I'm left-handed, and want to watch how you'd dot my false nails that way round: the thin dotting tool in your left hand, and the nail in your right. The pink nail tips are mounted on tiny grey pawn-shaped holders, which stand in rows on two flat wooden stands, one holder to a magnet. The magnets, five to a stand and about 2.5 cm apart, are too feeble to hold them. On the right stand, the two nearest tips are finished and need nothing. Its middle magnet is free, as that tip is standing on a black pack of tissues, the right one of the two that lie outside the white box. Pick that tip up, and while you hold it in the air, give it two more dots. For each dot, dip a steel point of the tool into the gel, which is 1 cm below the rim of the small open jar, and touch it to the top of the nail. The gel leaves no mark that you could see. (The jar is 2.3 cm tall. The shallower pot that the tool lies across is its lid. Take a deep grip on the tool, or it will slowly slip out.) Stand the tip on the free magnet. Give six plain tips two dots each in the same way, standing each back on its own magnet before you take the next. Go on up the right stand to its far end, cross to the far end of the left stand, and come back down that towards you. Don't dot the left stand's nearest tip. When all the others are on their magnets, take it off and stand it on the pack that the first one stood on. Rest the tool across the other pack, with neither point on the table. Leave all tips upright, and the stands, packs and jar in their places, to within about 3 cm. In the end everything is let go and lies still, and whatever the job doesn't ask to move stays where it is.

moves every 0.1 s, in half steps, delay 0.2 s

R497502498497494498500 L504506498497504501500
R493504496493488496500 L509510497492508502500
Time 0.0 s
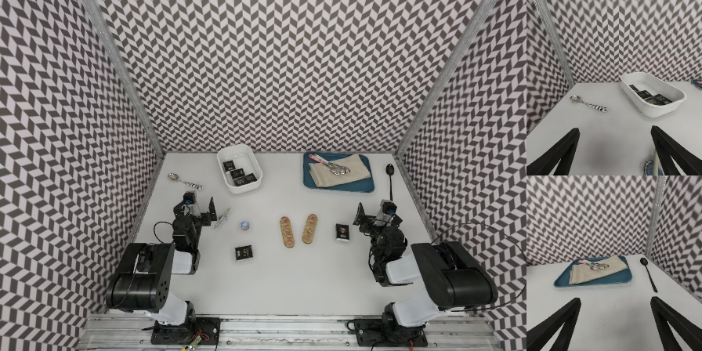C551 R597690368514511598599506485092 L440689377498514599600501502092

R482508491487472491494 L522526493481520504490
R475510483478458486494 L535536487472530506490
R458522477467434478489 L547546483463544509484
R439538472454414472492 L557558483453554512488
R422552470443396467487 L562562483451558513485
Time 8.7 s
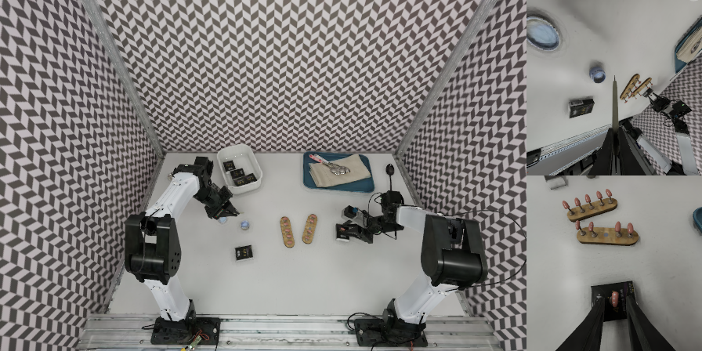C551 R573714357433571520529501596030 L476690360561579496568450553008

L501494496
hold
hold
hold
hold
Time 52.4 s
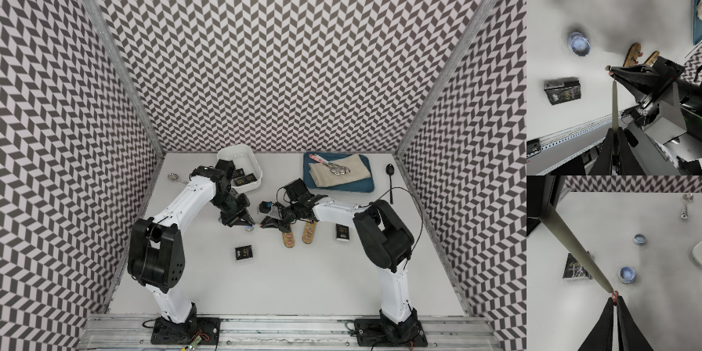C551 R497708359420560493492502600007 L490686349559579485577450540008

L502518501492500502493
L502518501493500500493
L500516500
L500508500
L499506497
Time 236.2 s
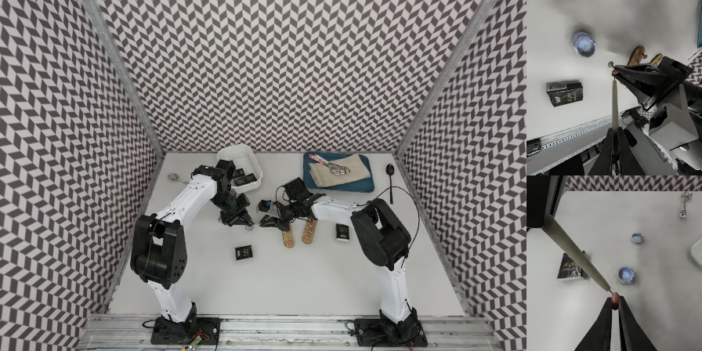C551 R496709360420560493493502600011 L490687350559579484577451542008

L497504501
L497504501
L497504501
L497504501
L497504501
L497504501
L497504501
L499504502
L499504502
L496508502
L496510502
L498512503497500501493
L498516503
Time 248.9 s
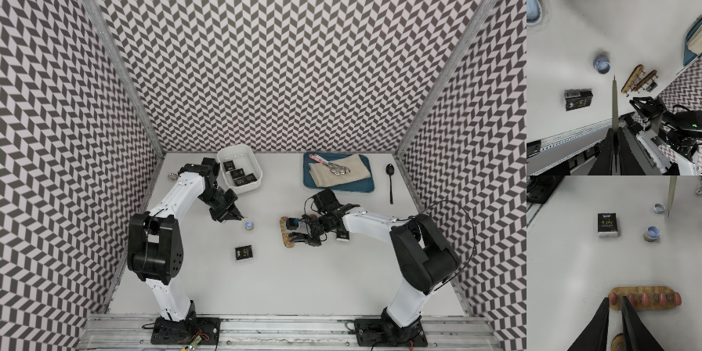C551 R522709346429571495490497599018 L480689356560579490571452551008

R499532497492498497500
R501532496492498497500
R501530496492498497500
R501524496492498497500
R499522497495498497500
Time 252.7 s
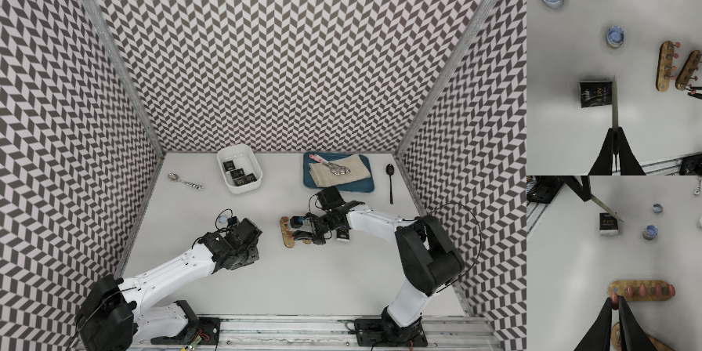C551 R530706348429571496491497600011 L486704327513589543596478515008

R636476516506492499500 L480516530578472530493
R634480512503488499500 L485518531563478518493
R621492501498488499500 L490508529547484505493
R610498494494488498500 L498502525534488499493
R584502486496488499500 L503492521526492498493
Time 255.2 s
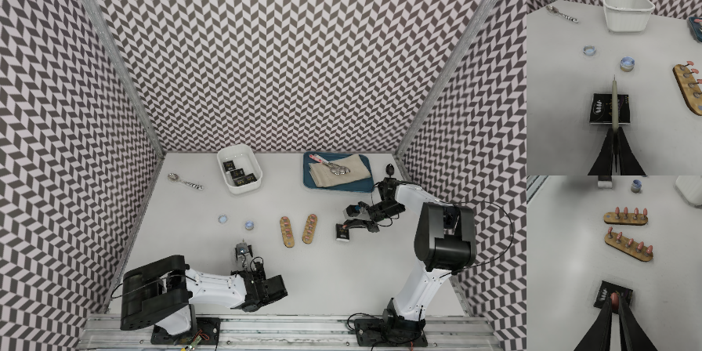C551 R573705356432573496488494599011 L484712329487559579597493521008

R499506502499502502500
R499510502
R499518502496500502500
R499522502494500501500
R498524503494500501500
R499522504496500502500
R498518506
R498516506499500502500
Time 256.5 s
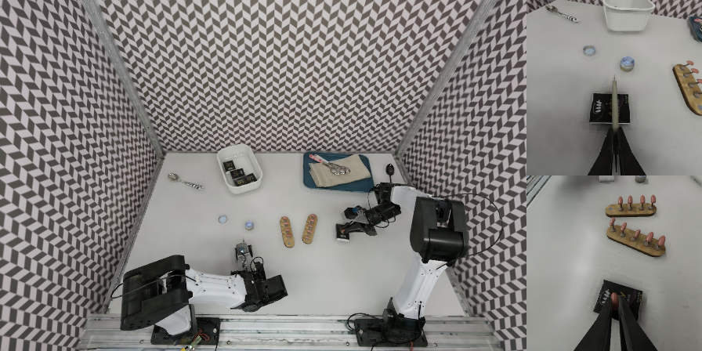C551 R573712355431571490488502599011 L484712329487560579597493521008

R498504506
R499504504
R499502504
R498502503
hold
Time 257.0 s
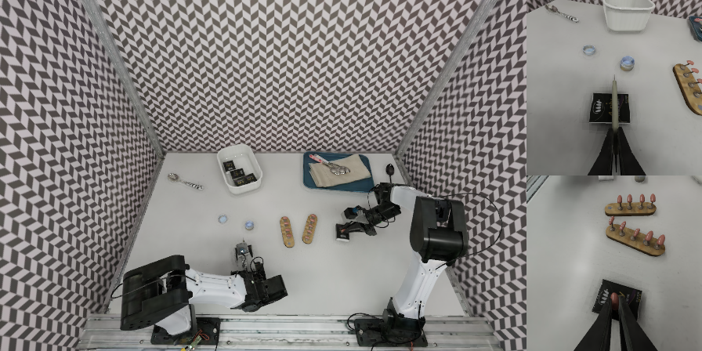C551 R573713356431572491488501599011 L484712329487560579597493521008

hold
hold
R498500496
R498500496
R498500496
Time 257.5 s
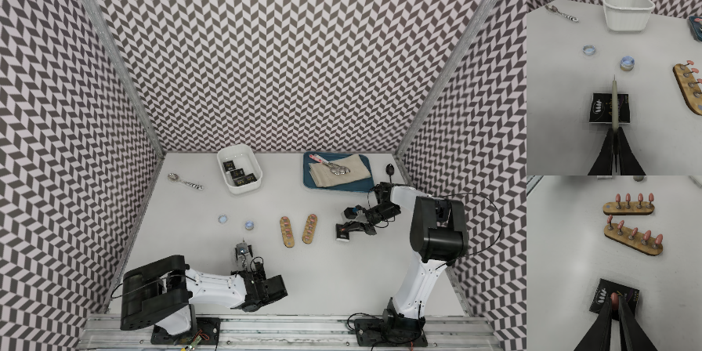C551 R573713357431572492489500599011 L484712329487560579597493521008

hold
hold
hold
R499500497500498500517
R499500497500498500517
R501500498500498500510
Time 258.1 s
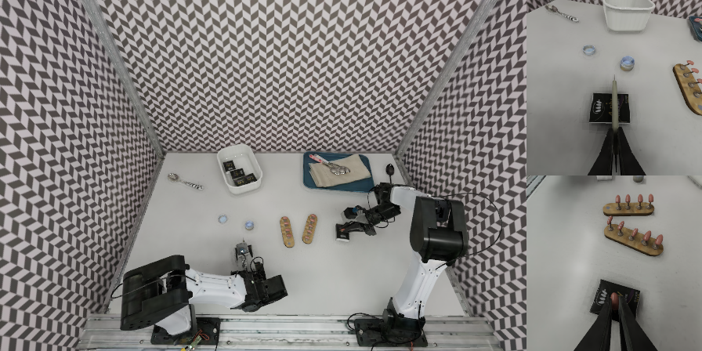C551 R573713356430571492489501599017 L484712329487560579597493521008

hold
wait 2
R500492500 L498502503
R500484500503500499500 L496506509502498504493
R501476503506500499500 L494510508501498506493
R501468506511500498500 L493514503499500509493
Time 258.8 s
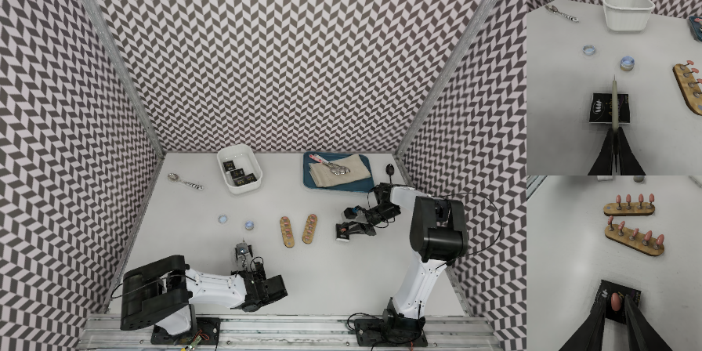C551 R573713356430571491489502599027 L484713329487560579597493521008

R501456506514500497500 L493510503500500507493
R501446506517500497500 L492510504500500507493
R510442507514500497518 L493510503500500507493
R521444504511500498518 L493508503500500507493
R529446507508500498524 L493506503500500507493
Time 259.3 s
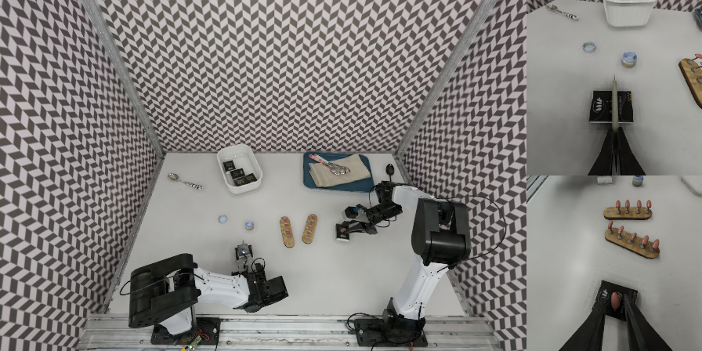C551 R573708356431572494489498599035 L484715329485560578598497521008

R532446509508500498515 L495504504
R524450507508498498513 L495502504
R515460503507496497506 L495500504
R507470500505496496500 L495498504
R504476501505496496500 L495498504
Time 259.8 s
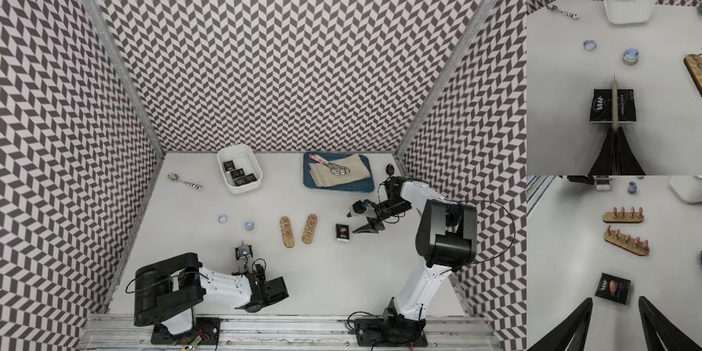C551 R577703357430571495490497599064 L483717329484560578598499521008

R505480503507498497500 L495498504
R505482503508498496500 L495498504
R506482506508498496500 L496498502
R506482506508500496500
R505486503505500496500
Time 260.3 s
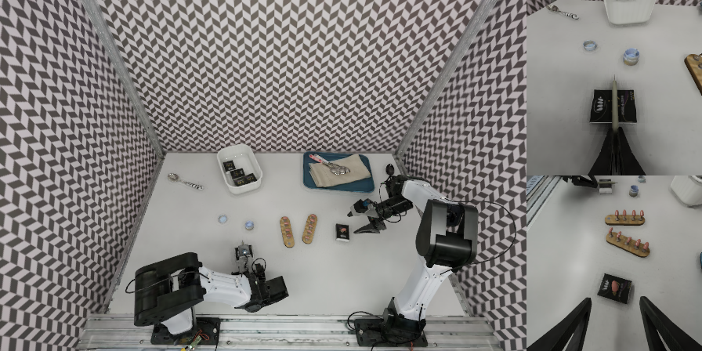C551 R577702357430571494489497599064 L483717329483560578598500521008

R503492499
hold
hold
hold
L497500501500500500515
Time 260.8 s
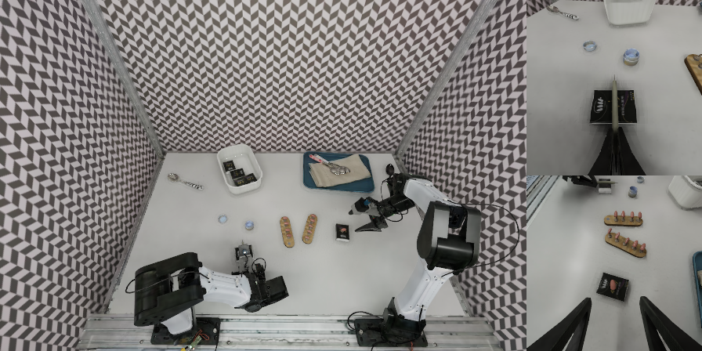C551 R578699357431572496489494599064 L483716329483560578598500521008

L497500501500500500515
L497500501500500500512
hold
hold
hold
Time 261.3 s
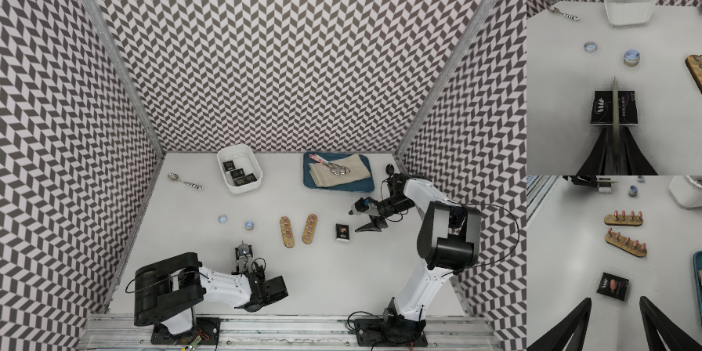C551 R578700357431572496489494599064 L483717329483560578598501521021

L504494501501500496500
L506488502503500492500
L511478502503500488500
L512472503504500486500
L510466499503500488516
L506460494502500494516
L504460493501500498521
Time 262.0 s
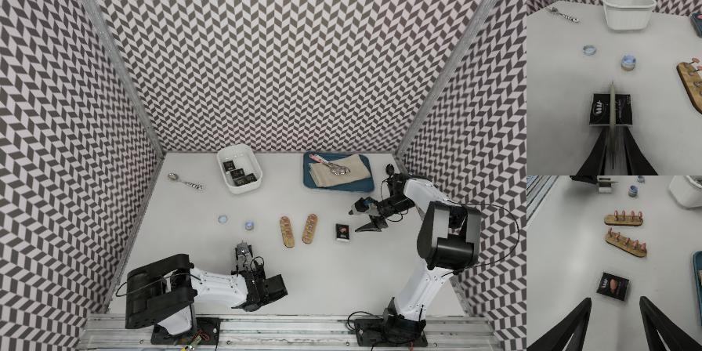C551 R578700357431572496489494599064 L484713330487559580597493521029

L504458493500500500514
L507466493500500500511
L506472492500500500505
L506482494
L506488494
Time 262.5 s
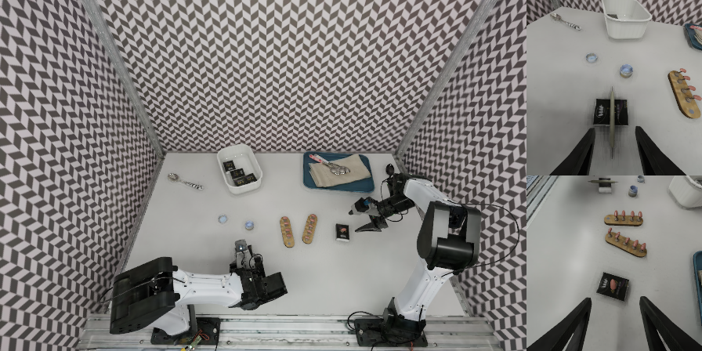C551 R578700357431572496489494599064 L484707329487559580598493521055

L508490496
L511490498
L511490498
L513490499
L511490498
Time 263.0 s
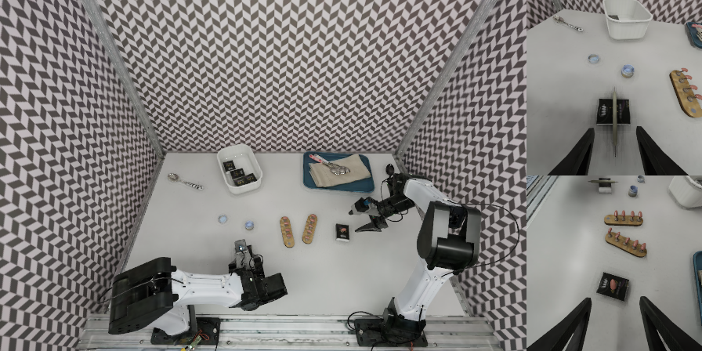C551 R578700357431572496489494599064 L483706329486559580598495521055

L506494499
hold
hold
hold
hold
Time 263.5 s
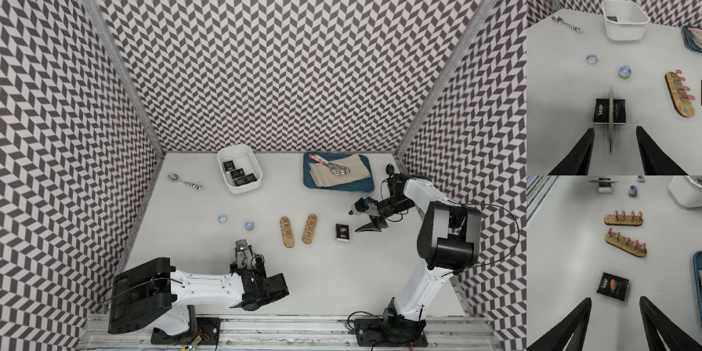C551 R578700357431572496489494599064 L484705328487559580597493522055

hold
hold
hold
hold
hold
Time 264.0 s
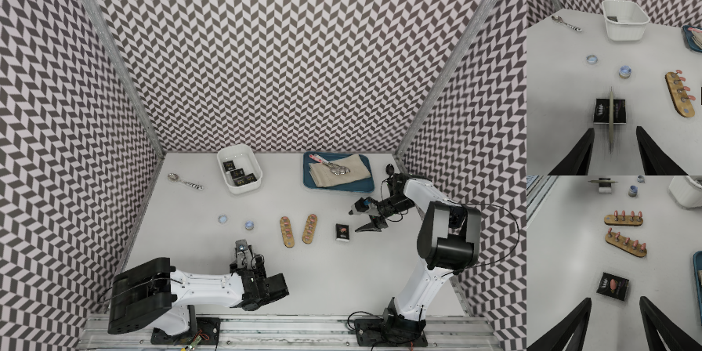C551 R578700357431572496489495599064 L484705328487559580597493522055

hold
hold
hold
hold
hold
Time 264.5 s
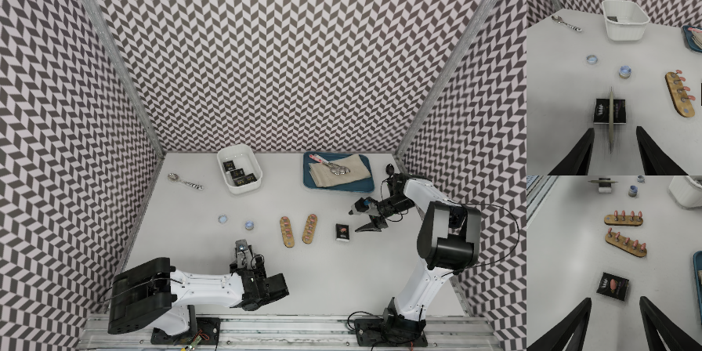C551 R578700357431572496489495599064 L484705328487559580597493522055

done
